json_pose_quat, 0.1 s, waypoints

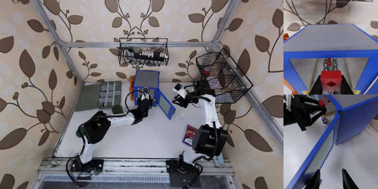R 358 -270 233, 40 64 -66, 84 -54 -2, 36. L 438 -75 198, 99 -9 -13, -9 -100 -1, 28. Camera -127 -61 895, 63 2 -78, 1 -100 -2
{"right": {"position": [0.358, -0.270, 0.233], "rotation": [0.206, -0.800, -0.433, -0.360], "gripper": 0.036}, "left": {"position": [0.438, -0.075, 0.198], "rotation": [0.027, 0.751, -0.040, 0.658], "gripper": 0.028}}

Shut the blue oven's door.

{"right": {"position": [0.358, -0.269, 0.233], "rotation": [0.205, -0.800, -0.433, -0.361]}, "left": {"position": [0.437, -0.073, 0.203], "rotation": [0.025, 0.749, -0.031, 0.662], "gripper": 0.000}}
